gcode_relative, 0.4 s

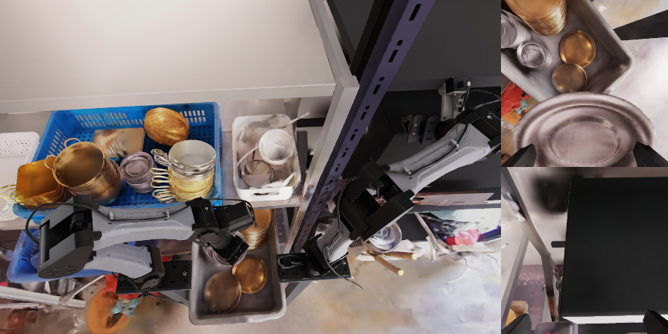R 270 -505 773, 84 -1 -54, -1 -100 1, 92. L 60 12 500, 1 -18 -98, -69 -72 12, 81. Camera -175 -36 1307, 53 -3 -85, -7 -100 0

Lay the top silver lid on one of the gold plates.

T2 G91 G1 X-9.9 Y-8.2 Z-47.4 A0.8 B-1.8 C-1.3 S92.0
